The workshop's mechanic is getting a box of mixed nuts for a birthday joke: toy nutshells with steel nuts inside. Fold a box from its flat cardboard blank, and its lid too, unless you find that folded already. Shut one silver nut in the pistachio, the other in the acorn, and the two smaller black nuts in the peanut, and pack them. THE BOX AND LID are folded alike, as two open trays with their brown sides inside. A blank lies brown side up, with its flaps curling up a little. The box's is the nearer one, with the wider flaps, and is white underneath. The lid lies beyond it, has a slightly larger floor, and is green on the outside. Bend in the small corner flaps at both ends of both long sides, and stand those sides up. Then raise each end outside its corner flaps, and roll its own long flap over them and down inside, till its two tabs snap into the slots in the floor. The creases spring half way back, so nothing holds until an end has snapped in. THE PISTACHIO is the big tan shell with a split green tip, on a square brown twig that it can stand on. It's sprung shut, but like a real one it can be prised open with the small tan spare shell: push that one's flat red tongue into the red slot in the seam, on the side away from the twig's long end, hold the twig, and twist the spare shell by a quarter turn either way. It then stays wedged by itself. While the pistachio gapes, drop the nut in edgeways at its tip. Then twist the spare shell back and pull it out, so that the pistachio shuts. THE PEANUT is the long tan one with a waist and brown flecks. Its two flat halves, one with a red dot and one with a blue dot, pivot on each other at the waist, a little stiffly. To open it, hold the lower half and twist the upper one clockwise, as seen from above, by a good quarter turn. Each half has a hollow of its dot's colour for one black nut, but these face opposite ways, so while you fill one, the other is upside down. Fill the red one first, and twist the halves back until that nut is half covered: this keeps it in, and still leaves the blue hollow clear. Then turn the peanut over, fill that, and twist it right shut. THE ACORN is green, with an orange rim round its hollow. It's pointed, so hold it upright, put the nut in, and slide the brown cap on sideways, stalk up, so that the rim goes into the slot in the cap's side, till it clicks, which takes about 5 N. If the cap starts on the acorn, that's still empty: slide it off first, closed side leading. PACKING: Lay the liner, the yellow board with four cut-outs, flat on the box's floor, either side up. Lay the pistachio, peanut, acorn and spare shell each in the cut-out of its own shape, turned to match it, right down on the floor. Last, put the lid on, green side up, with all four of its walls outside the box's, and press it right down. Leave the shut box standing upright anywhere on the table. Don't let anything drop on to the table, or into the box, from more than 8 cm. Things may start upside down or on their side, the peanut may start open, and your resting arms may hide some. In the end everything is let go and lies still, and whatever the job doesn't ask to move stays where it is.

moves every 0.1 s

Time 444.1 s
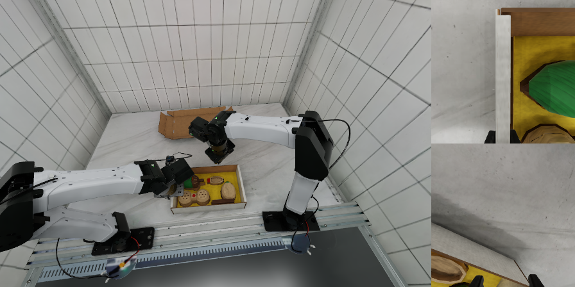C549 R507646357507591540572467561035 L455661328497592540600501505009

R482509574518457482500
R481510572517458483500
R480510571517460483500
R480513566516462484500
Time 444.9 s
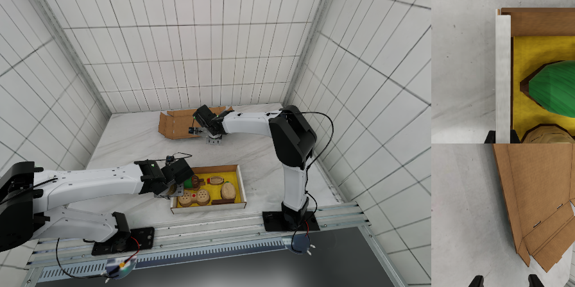C549 R501650393494576565509435576035 L455661328497592540600501505009

R488528531508481493500
R490526524505485495500
R490523520504488497500
R491520515503491499500
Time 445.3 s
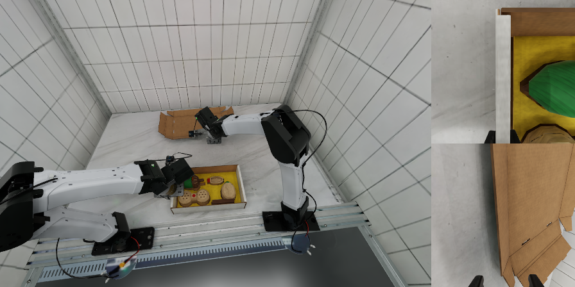C549 R499653400490572569495431572035 L455661328497592540600501505009

R493518511502493500500
R496518508500495500500
R497518506499496500500
R498518505499497500500
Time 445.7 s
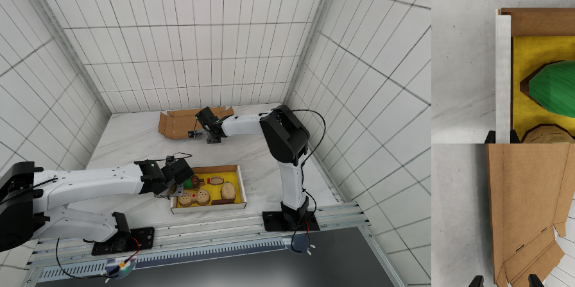C549 R498654402488571570491429570035 L455661328497592540600501504009

R498517504
R499517503
R499518503
R499518503
R499518503
R499518503
R499518503
R499518503
R500518503
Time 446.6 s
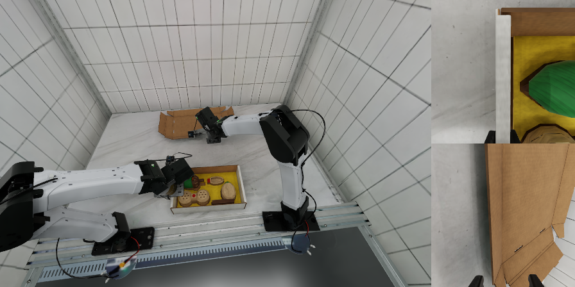C549 R498654402488570570491429570035 L455661328497592540600501504009

R500518503
R500516502
R499512502
R499510502
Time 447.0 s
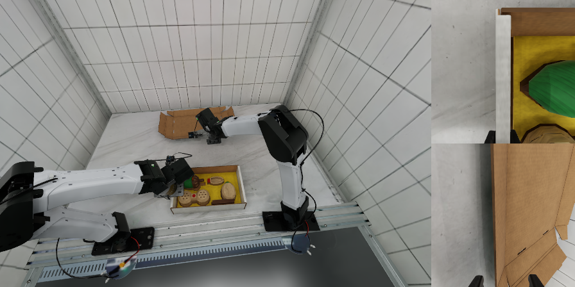C549 R498655402488571570491429570035 L455661328497592540600501504009

R499510501
R499510501
R499511501
R499510501
R499511501
R499510501
R499510501
R499511501
R499511501
R499510501
R499511501
R500511501
R500510501
R499511501
R499511501
R500511501
R500510501
R499510501
R500510501
R500511501
R499510501
R499511501
R499510501
R499511501
R499510501
R499510502
R499510502
R499510502
R499510502
R499510502
R499509501
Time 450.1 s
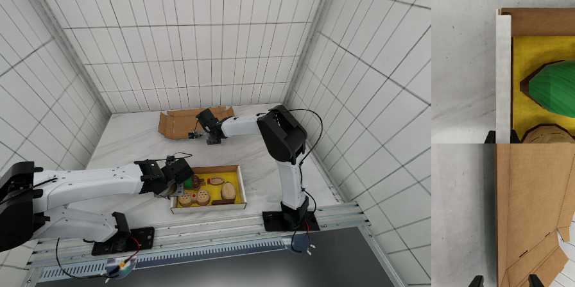C549 R498657402487571569490430571035 L455661328497592540600501504008

R500505501
R500502500
hold
hold
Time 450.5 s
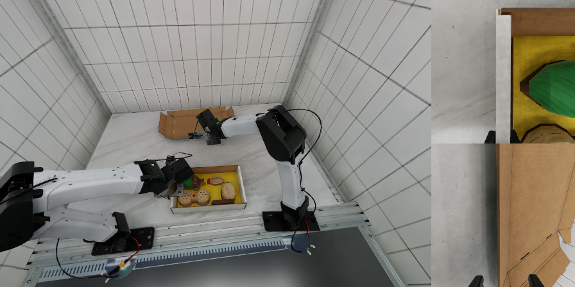C549 R498658403487571569490430571035 L455661328497592540600501504008

hold
R502511503
R503521506500502500500
R503526507
R502525507
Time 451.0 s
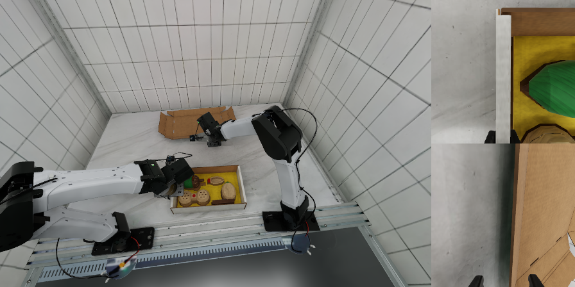C549 R499664404488572568490431572035 L455661328497592540600501504008

R500517507
R498510508
R497504511
R498503512
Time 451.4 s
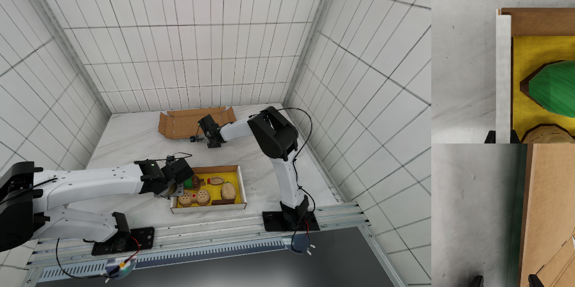C549 R498667406487571570492429570035 L455661328497592540600501504008

R499502514
R499502514
R499502511
R499501509
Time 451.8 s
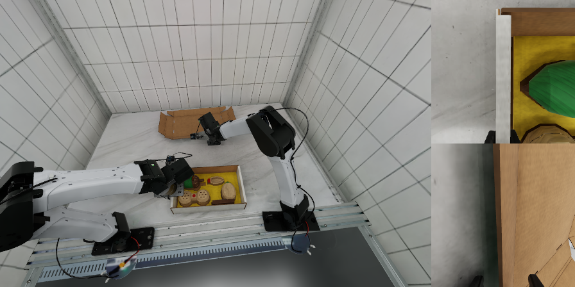C549 R498667411487570570493429570035 L455661328497592540600501504008

R499501507
R499500508
R499500508
R499500505
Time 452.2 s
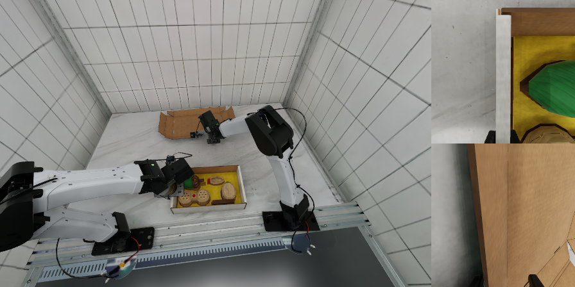C549 R498667413487570570493429570035 L455661328497592540600501504008

R499500502
hold
hold
R499500500498500499491
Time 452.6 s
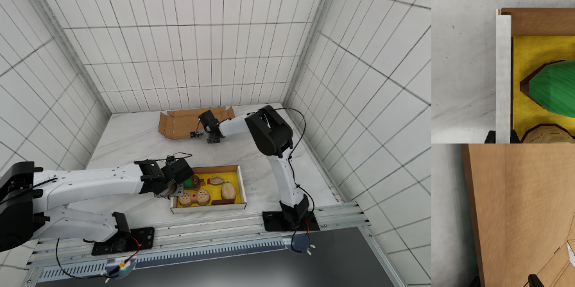C549 R498667413488571569492430571033 L455661328497592540600501504008

R500500500499500499491
R500500500499500500482
R500498501500500500483
R499498501500500500486
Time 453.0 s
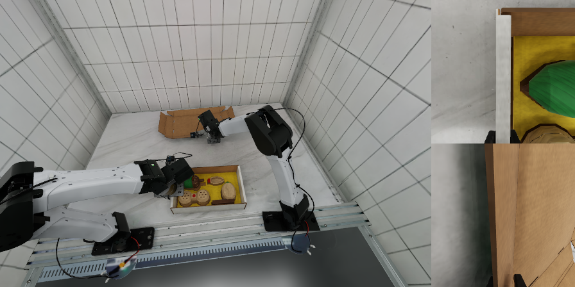C549 R498668413488572568491431572010 L455661328497592540600501504008

R499497502501500500490
R499497502501500501492
hold
hold
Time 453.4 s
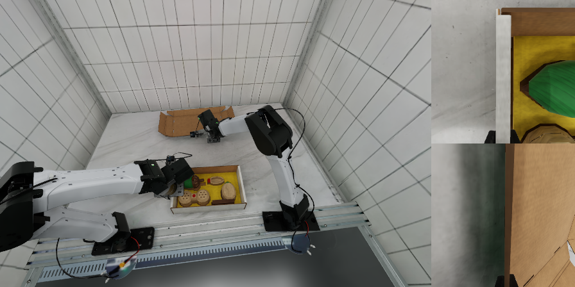C549 R498667414488571569491430571002 L455661328497592540600501504008

hold
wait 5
L500490500
L499479500
L486475502
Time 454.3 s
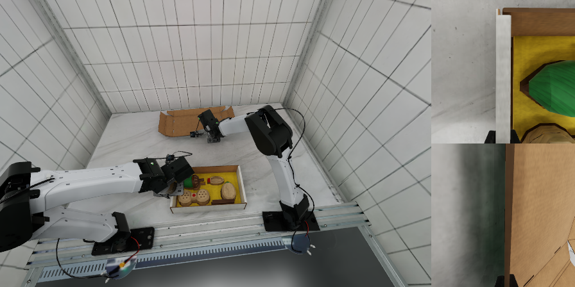C549 R498667414488571569491430571002 L454658327496592539600502503009

L471477503
L472482505
L471485507503499497492
L472489506502501497492
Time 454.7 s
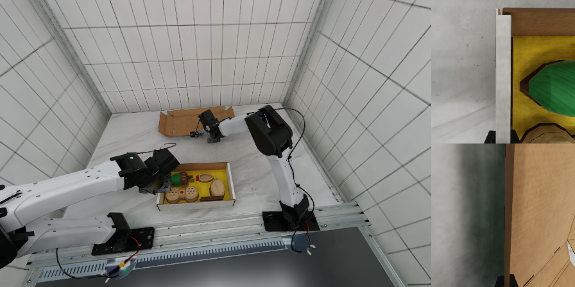C549 R498667414488571569491430571002 L442653328493592538600505506009

L473490506502501496492
L471488508502501496492
L472488509503503495492
L484491509503504495492
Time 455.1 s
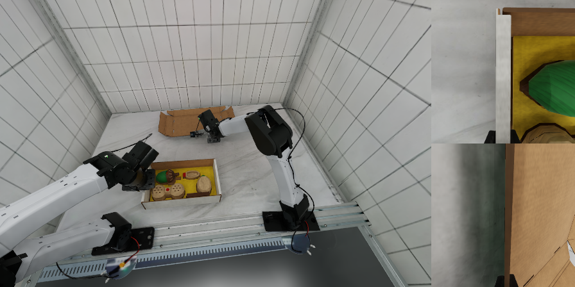C549 R498667414488571569491430571002 L428650328490592537599506511009

L484492509503505495492
L483492510503506495492
L477491511503505494492
L474488513505505494492
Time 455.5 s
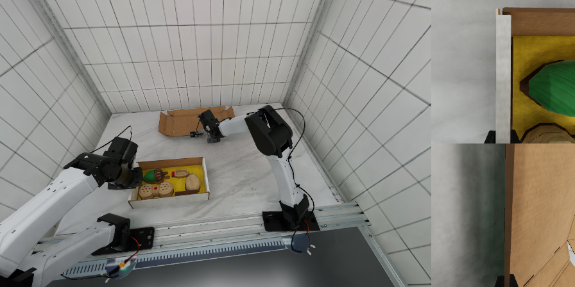C549 R498667414488571569492430571002 L417648328488593535599507514009

L477489515505508494492
L478488517505509494492
R502500497497500500499 L477486520507510494492
R504499496495500499499 L474483524508510494492
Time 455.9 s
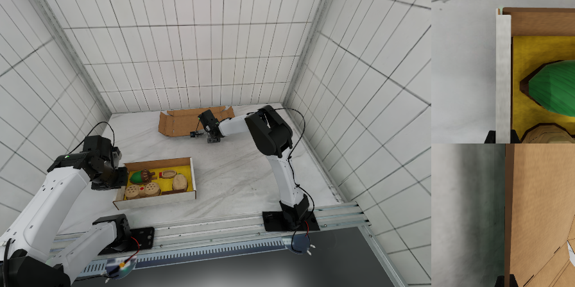C549 R498667414488571569492430571002 L404648326488595530598507516009

R503499496495500499499 L486484525510511494492
R508498491492500499499 L485484528511511494492
R512497487490499499499 L481485528511511495492
R512497486490499499499 L481486526511508494492
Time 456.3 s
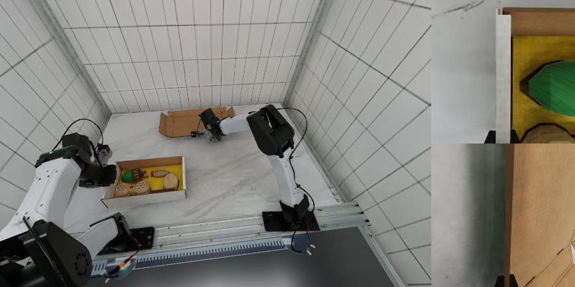C549 R500666412488575565491434574002 L395647328491595529599505514009

R518498479492499498499 L474485528511507496492
R521499473494498498499 L472486529512508496492
R523499472495498498499 L473487529511508495492
R523498472495498499499 L468488530511507496492
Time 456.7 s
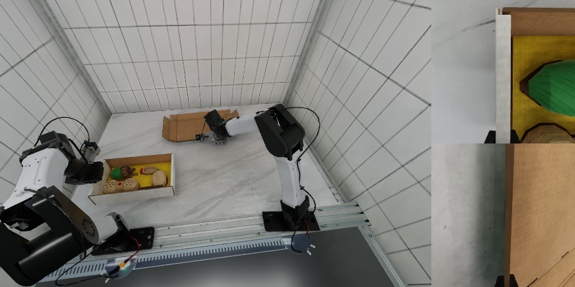C549 R506666405488579561489438578002 L383646331492595530599504513009

R523498473496498500499 L468487532511507497492
R520497476497498500499 L474488531511507496492
R520497474497497500499 L474489535511506496492
R519497472497497500499 L475489538511505496492
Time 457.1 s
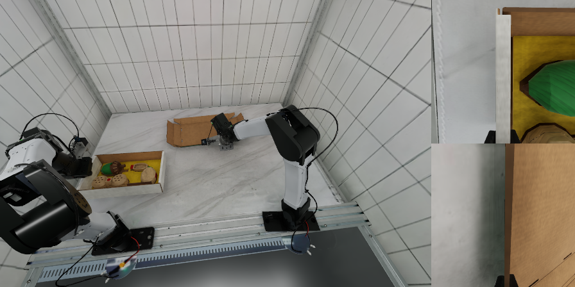C549 R514666396488581558488441580002 L372645336493595530599504510009

R515497476498497499499 L482490535510504495492
R513497473497497499499 L484490540510503496492
R511497470498497500499 L486490544510503496492
R509497473498498500499 L491492540509503495492
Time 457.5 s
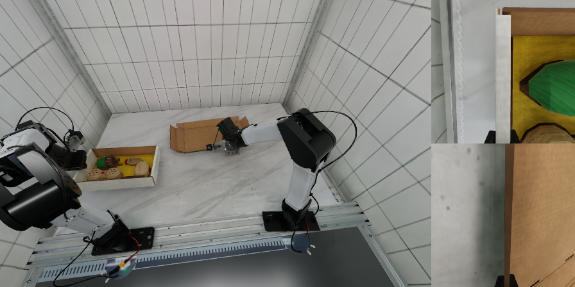C549 R520666387487582555486443581002 L364644344492595531599505509009

R506497471498498500499 L494493545509502495492
R502497469498497500499 L498493549509501494492
R501497469498497499499 L500492548508500494492
R501497466497497499499 L500492550508499494492
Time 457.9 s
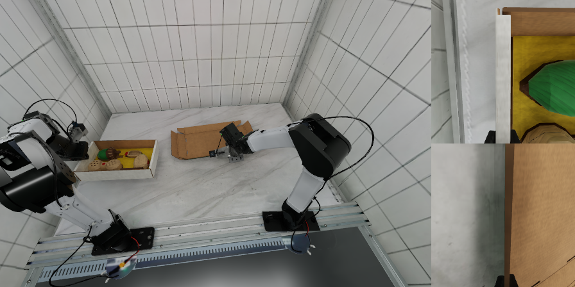C549 R522666378487583554485445582002 L361644356494594533600505506009

R500497467497497499499 L500493551508498494492
R500497467497497500499 L501493550507498495492
R500497465497497500499 L502494551506498495492
R500497464498498500499 L502494551506497495492
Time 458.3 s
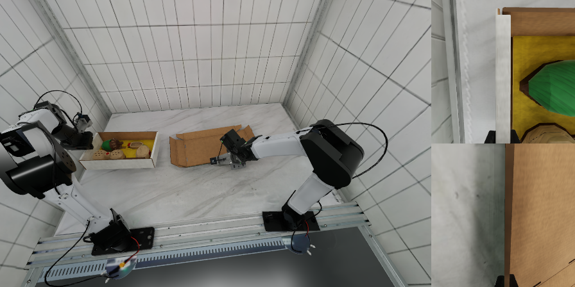C549 R523666368486585551483447583002 L359644369494594535600505505009

R500497466498498499499 L501494547505497495492
R499498465498498499499 L504495548505497495492
R499498464498499499499 L507495548504497494492
R499498468 L509495542504497494492
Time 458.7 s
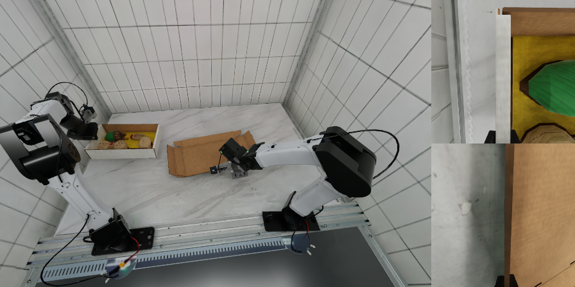C549 R523666357485586549480449584002 L358644383493593535600505505009

R498497466498499499499 L515496542505497494492
R497497465497499499499 L520497541504497494492
R497497472 L518496533504498494492
R497497473 L524496534505498494492
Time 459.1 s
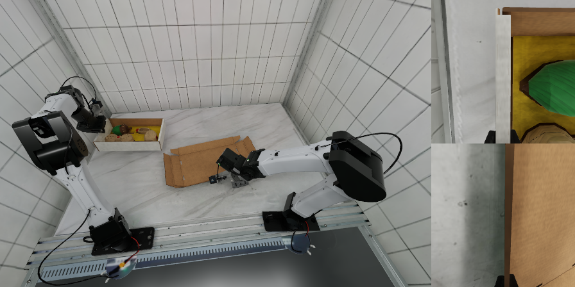C549 R522666347485587546478451584002 L362645393493593535600505505009

R496497473 L530497533505497494492
R496497477499500500499 L526496528505497495492
R496497479 L532496529505497495492
R496497481 L538497527505497494492
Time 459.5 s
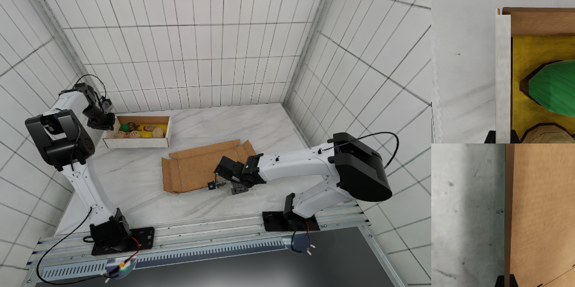C549 R521666340485588546478452585002 L370646399494594534600505505009

R495497482 L534496525506497495492
R495497483499499500499 L539496525506497495492
R496497485 L541496525506497495492
R495497486 L540497524506497495492
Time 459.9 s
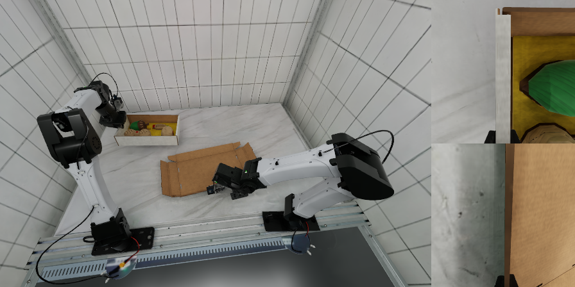C549 R521666336485587547479451585002 L381646403494594533600505504009

R495497487 L543498525507497495492
R495497488 L544499526507496495492
R494496489498498501499 L541499525507496495492
R494496490498497501499 L542500526507496494492
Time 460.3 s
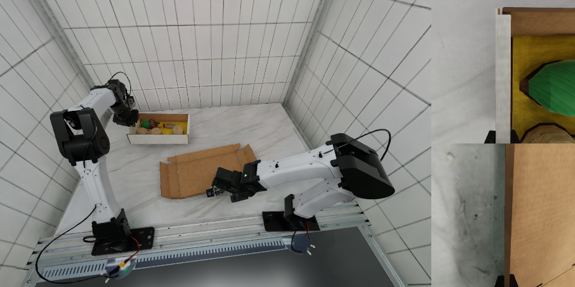C549 R520666333486587547479451585002 L394647407493594533600506504009

R494496492498497500499 L543500527507496494492
R494497492498497500499 L540497528508496495492
R494496493498497501499 L543494529509496495492
R494496494498497501499 L545493529509496495492
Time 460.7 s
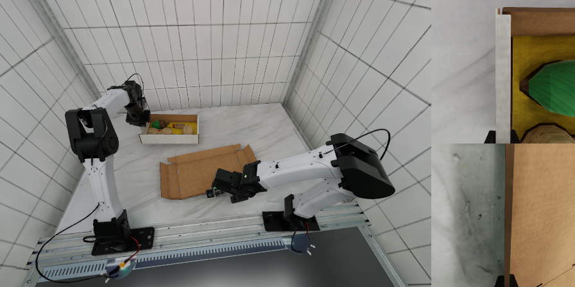C549 R520666333486587547479451585002 L406650410493595532600506504009

R494496494498497501499 L543492528509496495492
R494496494498497501499 L544494527508496494492
R494496494498497501499 L546497524507496494492
R494496494498497501499 L542497522506496494492
